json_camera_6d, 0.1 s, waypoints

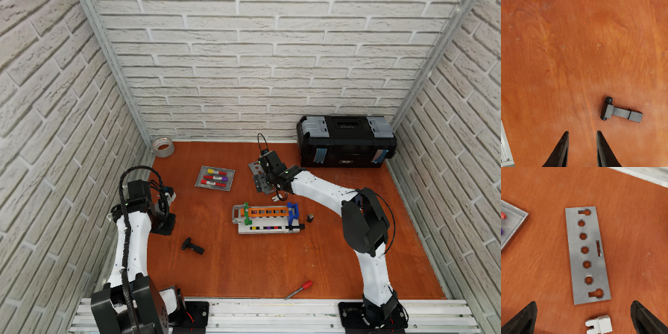R 71 46 981, -14 0 99, 95 -29 14, 86. L -281 197 825, 6 35 94, 98 14 -12, 25. Camera 895, 1 -62 -78
{"right": {"position": [0.071, 0.046, 0.981], "rotation": [-0.291, -0.956, -0.037, 0.946, -0.293, 0.136], "gripper": 0.086}, "left": {"position": [-0.281, 0.197, 0.825], "rotation": [0.175, -0.927, 0.331, 0.983, 0.145, -0.115], "gripper": 0.025}}

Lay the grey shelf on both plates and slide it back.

{"right": {"position": [0.061, 0.030, 1.007], "rotation": [-0.307, -0.948, -0.083, 0.919, -0.318, 0.233], "gripper": 0.086}, "left": {"position": [-0.280, 0.187, 0.823], "rotation": [0.177, -0.942, 0.285, 0.982, 0.151, -0.113], "gripper": 0.026}}
